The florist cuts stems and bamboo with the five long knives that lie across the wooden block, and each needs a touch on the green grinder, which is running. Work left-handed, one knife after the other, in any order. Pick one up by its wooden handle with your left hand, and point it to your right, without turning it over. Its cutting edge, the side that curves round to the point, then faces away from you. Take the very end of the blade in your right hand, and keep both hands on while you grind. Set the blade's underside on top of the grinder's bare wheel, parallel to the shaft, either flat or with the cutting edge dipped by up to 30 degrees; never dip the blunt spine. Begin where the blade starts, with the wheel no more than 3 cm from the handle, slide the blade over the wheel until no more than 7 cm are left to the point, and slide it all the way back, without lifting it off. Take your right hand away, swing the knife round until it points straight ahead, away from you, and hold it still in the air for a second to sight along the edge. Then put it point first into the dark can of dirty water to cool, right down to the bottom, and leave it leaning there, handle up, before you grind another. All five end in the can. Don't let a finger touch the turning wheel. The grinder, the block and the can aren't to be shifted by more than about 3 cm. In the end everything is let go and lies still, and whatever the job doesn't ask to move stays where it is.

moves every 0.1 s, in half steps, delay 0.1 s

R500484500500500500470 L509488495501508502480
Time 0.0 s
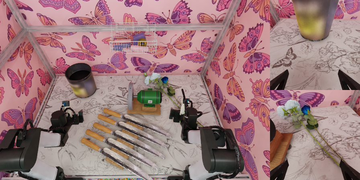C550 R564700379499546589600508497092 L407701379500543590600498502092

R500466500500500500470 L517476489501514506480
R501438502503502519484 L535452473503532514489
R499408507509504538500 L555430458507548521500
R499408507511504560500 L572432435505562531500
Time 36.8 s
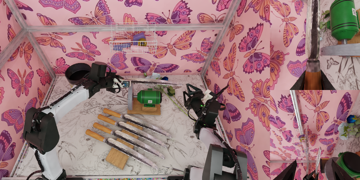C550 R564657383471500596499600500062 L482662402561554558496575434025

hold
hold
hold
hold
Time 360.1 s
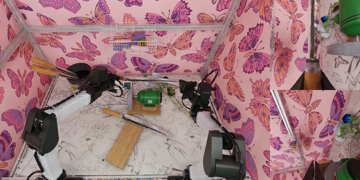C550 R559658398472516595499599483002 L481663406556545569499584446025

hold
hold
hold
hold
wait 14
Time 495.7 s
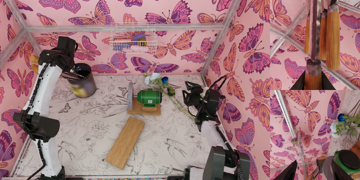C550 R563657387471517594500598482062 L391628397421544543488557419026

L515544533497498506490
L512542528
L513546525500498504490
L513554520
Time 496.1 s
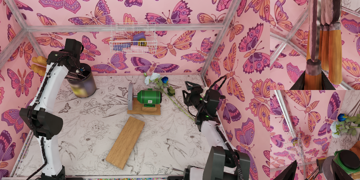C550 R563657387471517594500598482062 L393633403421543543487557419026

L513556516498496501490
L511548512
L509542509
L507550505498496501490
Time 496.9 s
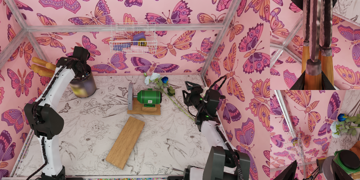C550 R563657387471517594500598482062 L395646406420544541489556418026

L505524497493502499490
L504518495493502499490
L504518495493502499490
L504518495493502499490
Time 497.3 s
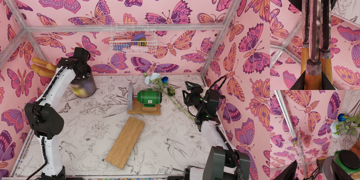C550 R563657387471517594500598482062 L395647406420544541489556418026

L504518495493502499490
L504518495493502499490
L503516496493502499490
L504516498493502499490
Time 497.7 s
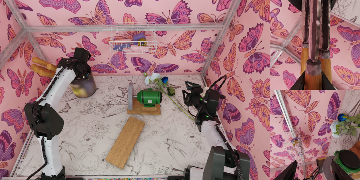C550 R563657387471517594500598482062 L395647405420543541489556418026

L504516498491502500490
L502514499491502500490
L502514499493502499490
L502514499493502499490
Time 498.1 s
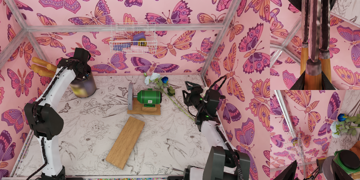C550 R563657387471517594500598482062 L395647405420543540489556418026

L502514499493502499490
L502514499493502499490
L502514499493502499490
L502514499493502499490
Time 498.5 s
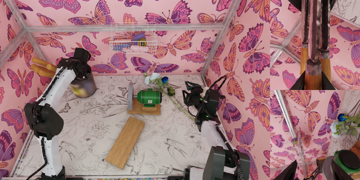C550 R563657387471517594500598482062 L395647405419543540489556418026

L502512499493502499490
L502512499493502499490
L502512499493502499490
L503512501493504499490
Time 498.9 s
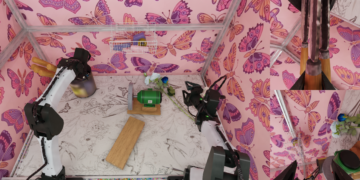C550 R563657387471517594500598482062 L395647405419543540489556418026

L503510501493504499490
L503510501494502501490
L502510499494502501490
L502508499494502501490
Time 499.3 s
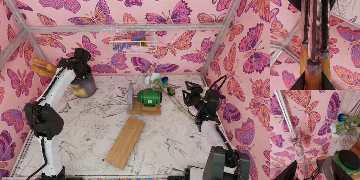C550 R563657387471517594500598482062 L395647405419544540490556418026

L502508499494502501490
L502508499494502501490
L501508502
L501508502
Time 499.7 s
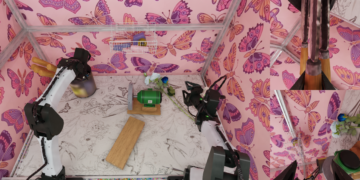C550 R563657387471517594500598482062 L395647405419544540490556418026

L501506502
L501506502
L501506502
L501506502
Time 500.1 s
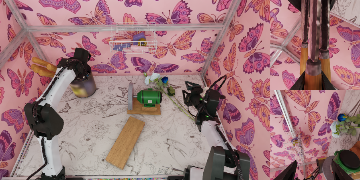C550 R563657387471517594500598482062 L395647405419544540489556418026

L501506502
L502508499
L502508499
L502508499
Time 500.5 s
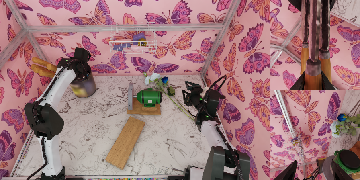C550 R563657387471517594500598482062 L395647405419543540489556418026

L502508499
L502506499
L502506499
L502506499
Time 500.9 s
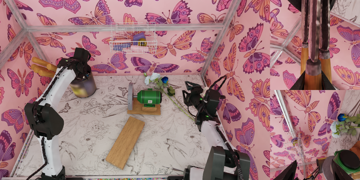C550 R563657387471517594500598482062 L395647405419543540489556418026

L502506499
L500506500
L500506500
L500506500
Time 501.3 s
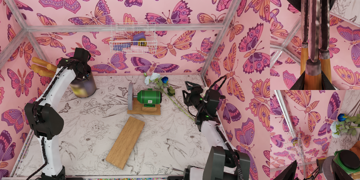C550 R563657387471517594500598482062 L395647405419544540489555418026

L502506499
L500506500
L500504500
L500504500
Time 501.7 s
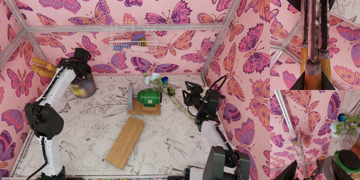C550 R563657387471517594500598482062 L395647405419544540489555417026

L500504500
L500504500
L500504500
L500504500
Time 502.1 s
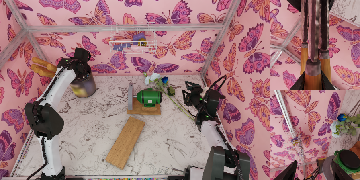C550 R563657387471517594500598482062 L395647405419544540489555417026

L500504500
L500504500
L500504500
hold
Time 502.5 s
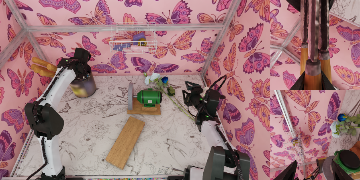C550 R563657387471517594500598482062 L395647405419544540489555417026

hold
hold
hold
hold
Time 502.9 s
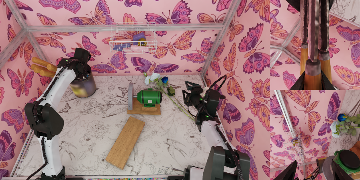C550 R563657387471517594500598482062 L395648405419544540489555417026

hold
hold
hold
hold
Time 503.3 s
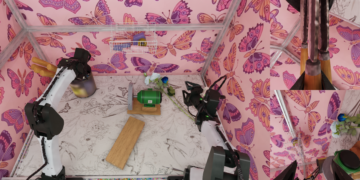C550 R563657387471517594500598482062 L395648405419544540489555417026

hold
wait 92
L500502500502500499540
L500502500502500499540
L500500500504498498540
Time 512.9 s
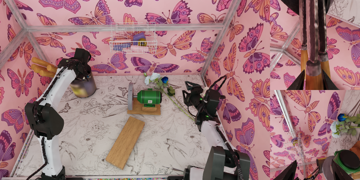C550 R563657387471517594500598482062 L396649405420545540487553416032

L488448504526490502510
L485412501539488502505
L485410501540488504500
L483422498534488505500
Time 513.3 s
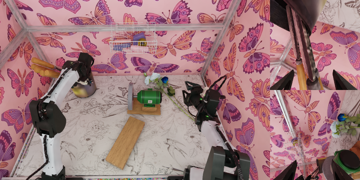C550 R563657387471517594500598482062 L398658406423552537485542411072

L486436494525490505500
L500454491516494505500
L516478487506498503500
L541494483504502498500
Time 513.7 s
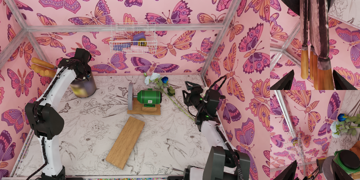C550 R563657387471517594500598482062 L396648405421545541488554417072

L562498481502508495500
L589502481507514487500
L603506481511520483500
L605516486515524477500
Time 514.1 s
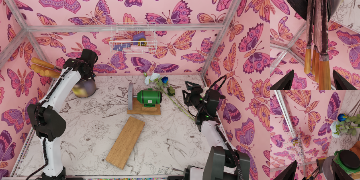C550 R563657387471517594500598482062 L407646403424545547486560421072

L605532493515528472500
L586536505511524474500
L569538511510522477500
L543532514505514484500
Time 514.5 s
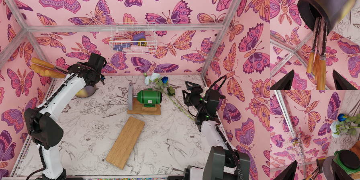C550 R563657387471517594500598482062 L421646401435547560484568429072

L526530511501510488500
L519522510498508492500
L514524506495508494500
L513524504493506495500
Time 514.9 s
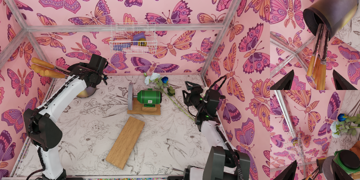C550 R563657387471517594500598482062 L424647402438547563485572432072

L513526502492506497500
L510522502492506497500
L507520501493504499500
L505514502
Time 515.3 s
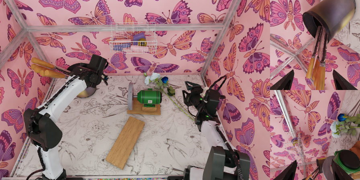C550 R563657387471517594500598482062 L425648402440549564485571431072

L503508501
L502506499
L500506500
L500506500
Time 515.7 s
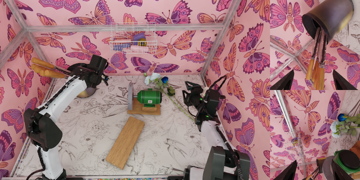C550 R563657387471517594500598482062 L426649402441550564485571431072

L500506500
L500506500
L500504500
L498504501
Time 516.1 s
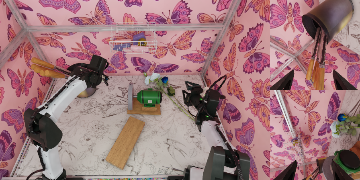C550 R563657387471517594500598482062 L426649402441550564485571431072

L498504501
L498504501
L498504501
L498504501
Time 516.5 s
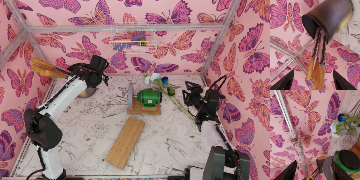C550 R563657387471517594500598482062 L426649402441550564485570431072

hold
hold
hold
hold
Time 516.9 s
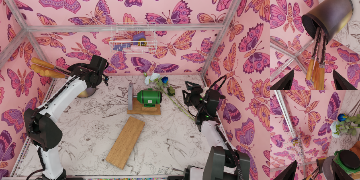C550 R563657387471517594500598482062 L426649402441550564485570430072

hold
hold
hold
hold
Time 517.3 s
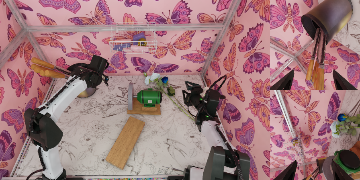C550 R563657387471517594500598482062 L426650402441550563484570430072

hold
hold
hold
hold
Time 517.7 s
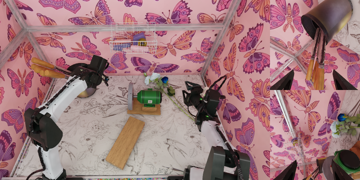C550 R563657387471517594500598482062 L426650402441550563484570430072

hold
hold
hold
hold
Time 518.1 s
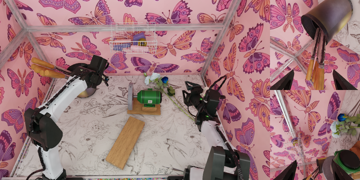C550 R563657387471517594500598482062 L426650402441550563484570430072

hold
hold
hold
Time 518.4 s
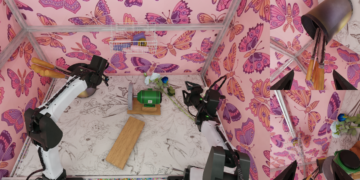C550 R563657387471517594500598482062 L426650402441550563484570430072

hold
hold
hold
hold
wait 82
done
